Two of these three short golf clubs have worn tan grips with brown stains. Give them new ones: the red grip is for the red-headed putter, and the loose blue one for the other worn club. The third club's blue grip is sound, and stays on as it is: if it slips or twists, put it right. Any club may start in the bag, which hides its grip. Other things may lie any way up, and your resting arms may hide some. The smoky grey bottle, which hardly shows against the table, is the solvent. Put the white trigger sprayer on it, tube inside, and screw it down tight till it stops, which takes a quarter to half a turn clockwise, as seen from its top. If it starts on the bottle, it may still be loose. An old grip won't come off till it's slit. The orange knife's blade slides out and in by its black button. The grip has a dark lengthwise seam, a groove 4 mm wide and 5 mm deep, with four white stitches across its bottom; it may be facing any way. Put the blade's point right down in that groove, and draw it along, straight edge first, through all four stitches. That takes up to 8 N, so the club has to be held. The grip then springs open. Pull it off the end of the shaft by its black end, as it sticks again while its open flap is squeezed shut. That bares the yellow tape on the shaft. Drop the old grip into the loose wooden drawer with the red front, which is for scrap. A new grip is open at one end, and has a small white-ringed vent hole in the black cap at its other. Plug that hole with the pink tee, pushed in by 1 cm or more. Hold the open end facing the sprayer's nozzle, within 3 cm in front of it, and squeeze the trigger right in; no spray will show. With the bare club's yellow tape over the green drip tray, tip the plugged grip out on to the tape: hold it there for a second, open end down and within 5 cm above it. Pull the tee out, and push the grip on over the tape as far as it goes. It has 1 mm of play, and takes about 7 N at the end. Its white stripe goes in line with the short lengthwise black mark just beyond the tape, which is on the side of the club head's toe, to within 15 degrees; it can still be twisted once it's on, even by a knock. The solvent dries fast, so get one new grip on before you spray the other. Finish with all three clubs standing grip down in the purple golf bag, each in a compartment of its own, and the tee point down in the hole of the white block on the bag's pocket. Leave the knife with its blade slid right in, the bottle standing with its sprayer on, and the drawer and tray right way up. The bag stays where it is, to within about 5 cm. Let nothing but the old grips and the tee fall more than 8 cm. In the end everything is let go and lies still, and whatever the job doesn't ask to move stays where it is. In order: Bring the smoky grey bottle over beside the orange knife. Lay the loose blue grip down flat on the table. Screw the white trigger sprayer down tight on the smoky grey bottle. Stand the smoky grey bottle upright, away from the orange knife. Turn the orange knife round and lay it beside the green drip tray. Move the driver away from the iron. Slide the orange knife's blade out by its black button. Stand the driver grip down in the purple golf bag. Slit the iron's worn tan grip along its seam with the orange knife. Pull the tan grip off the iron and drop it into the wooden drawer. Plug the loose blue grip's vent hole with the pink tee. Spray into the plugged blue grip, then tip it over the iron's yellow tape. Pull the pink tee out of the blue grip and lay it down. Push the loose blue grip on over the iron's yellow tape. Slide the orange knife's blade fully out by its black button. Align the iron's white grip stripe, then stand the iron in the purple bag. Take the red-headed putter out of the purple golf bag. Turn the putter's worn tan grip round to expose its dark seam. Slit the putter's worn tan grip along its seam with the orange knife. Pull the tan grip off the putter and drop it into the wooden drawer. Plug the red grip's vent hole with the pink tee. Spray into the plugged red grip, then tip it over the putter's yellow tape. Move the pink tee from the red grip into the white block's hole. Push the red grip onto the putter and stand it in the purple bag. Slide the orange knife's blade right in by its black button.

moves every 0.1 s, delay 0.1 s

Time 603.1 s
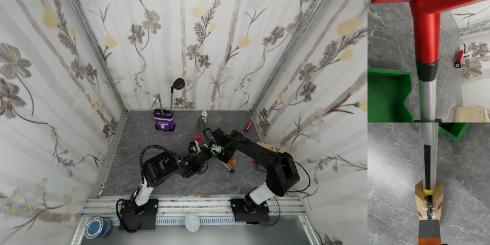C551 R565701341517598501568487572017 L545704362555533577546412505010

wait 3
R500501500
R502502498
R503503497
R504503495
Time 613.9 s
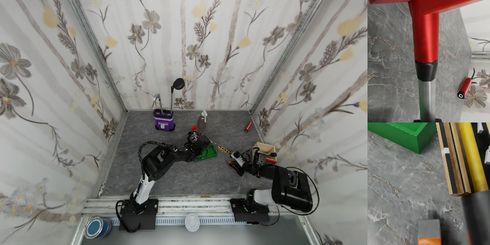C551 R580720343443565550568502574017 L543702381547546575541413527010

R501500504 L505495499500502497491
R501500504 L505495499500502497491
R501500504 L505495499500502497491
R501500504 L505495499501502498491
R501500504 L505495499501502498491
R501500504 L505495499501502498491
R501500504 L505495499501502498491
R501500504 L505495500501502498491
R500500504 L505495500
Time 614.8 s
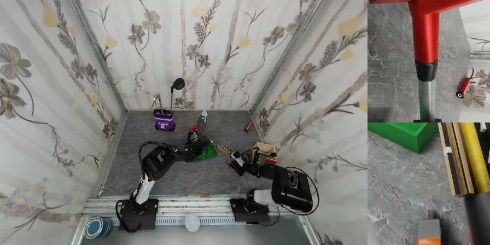C551 R580720343443565550568502574017 L543702381548546575540413527010

R501500504 L504496500
R501500504 L503498499
R501500504 L502499499
R501500503 L502499499
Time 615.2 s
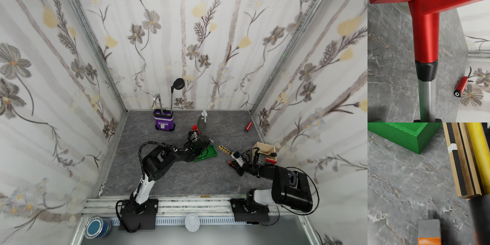C551 R580720343443565550568502574017 L544701381549545575540412527010

R501500504
R501500503
R501500503
R501500504
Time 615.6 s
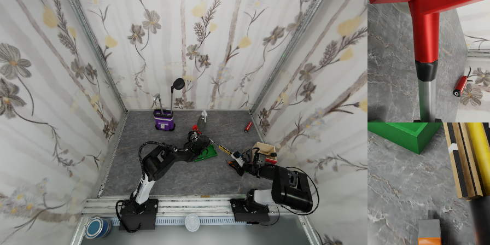C551 R580720343443565550568502574017 L544701381549545575540412526010

R501500504
R501500503
R502500504
R501500504
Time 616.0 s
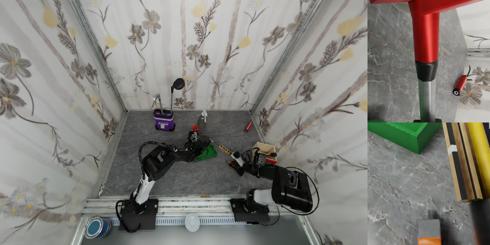C551 R580720343443565550568502574017 L544701381549544575539412526010

R501500504
R501500503
R501500504502500500528
R501500503502500500528
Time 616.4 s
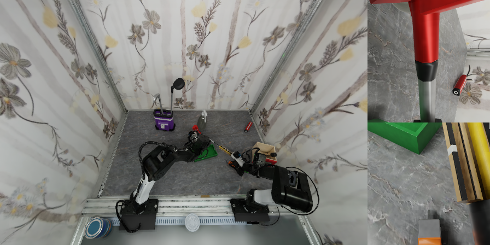C551 R580720343444565550568502574021 L544701381550544575539412526010

R500499504502500500523
R499497505503499500500
R500497505503499500500
R500497505503499500500
R510481497503499500500
R520465488503499499500
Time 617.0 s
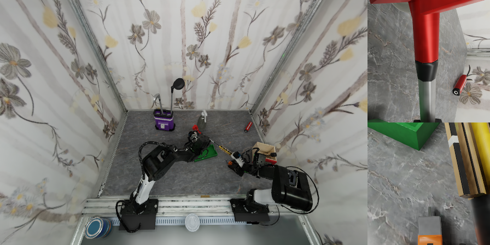C551 R581721343444567549568503573043 L544701381550544575540412526010

R522450490506498495511
R513443494509494491511
R500455495507492492506
R496468495505494493500
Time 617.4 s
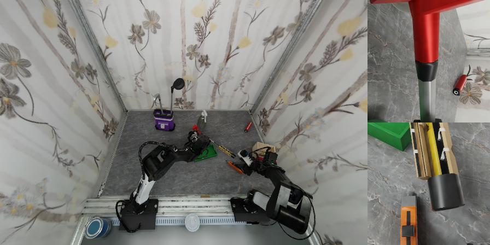C551 R589706341452568555569491572054 L544701381550544575540412526010

R495477498504496495500
R497477503505497495500
R499476508507497495500
R500476510508497495500
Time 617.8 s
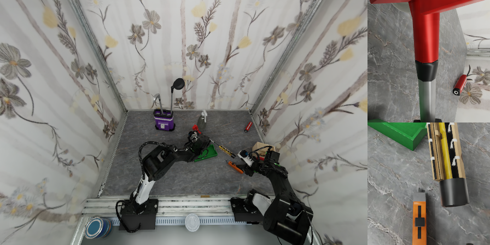C551 R588703338455572552567489573054 L544701381550544575540412526010

R500479510508498496500
R500480510508498497500
R500481511508498498500
R500481512508498499500
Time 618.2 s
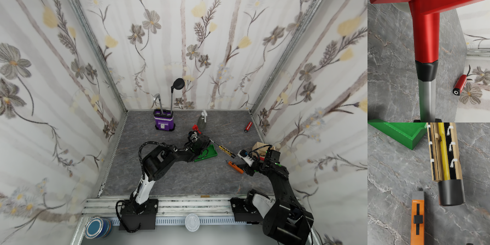C551 R588701338457574552566486574054 L544701381550544575540412526010

R499481512509498499500
R499482512509498499500
R499483512509497500500
R499484512508498500500
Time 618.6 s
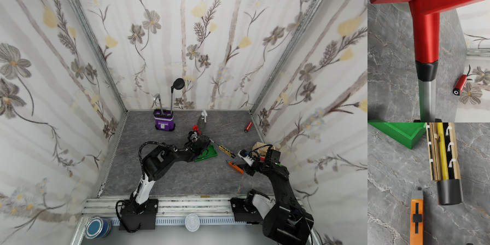C551 R589701338458574553566485574054 L544701381550544575540412526010

R499484512508498500500
R499484512508498500500
R499483512508498500500
R498483512508497500500
R498483513508497500500
R499483513509497500500
R499484513509498500500
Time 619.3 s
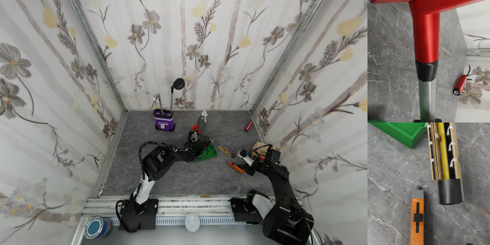C551 R588701337458574552566485574054 L544701381550544575540412526010

R499484513509498501500
R499484513508498501500
R499484513509498501500
R499484513509498500500
R496494523509495501500
R493503532509493502500
R492509537509493503500
R494505533510495503500
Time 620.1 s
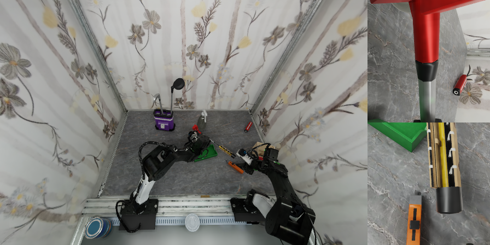C551 R587705341455575548562488577054 L544701381550544575540412526010

R494500531512497502500
R494494531514497502500
R492497528511497503500
R493497525509497503500
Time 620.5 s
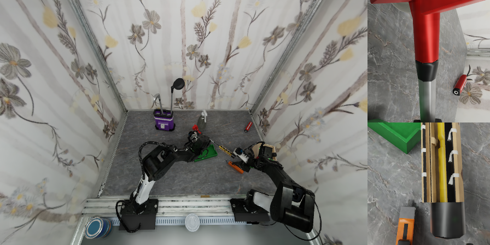C551 R586710346453574549560486578054 L544701381550544575540412526010

R494492522510498502500
R494491520510498502500
R494492519509499502500
R493495518508499502500
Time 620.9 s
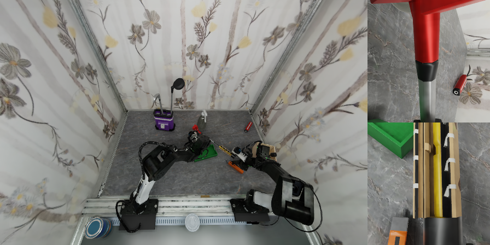C551 R585711348453573550560484579054 L544701381550544575540412526010

R493496517507499503500
R493496517507499503500
R494493516507499502500
R495491515508499502500
